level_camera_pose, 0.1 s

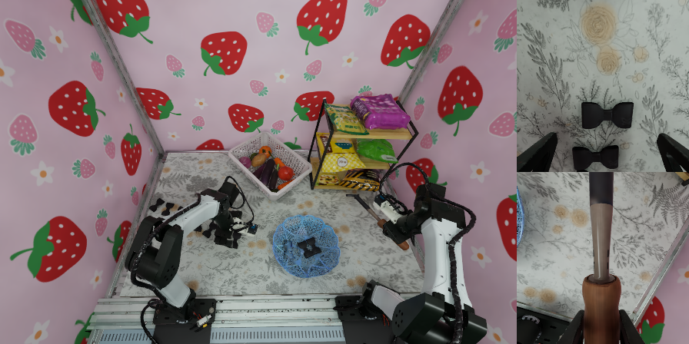R 434 706 327, 0 95 30, 88 -15 46, 30. L -99 830 368, 21 98 -5, -25 0 -97, 91. Camera 885, 0 77 63, 100 0 0
R608677332500595530588485546030 L475707342521598495475500403091

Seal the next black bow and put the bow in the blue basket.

R608677332500595530588485546012 L475708342521598495475501403091
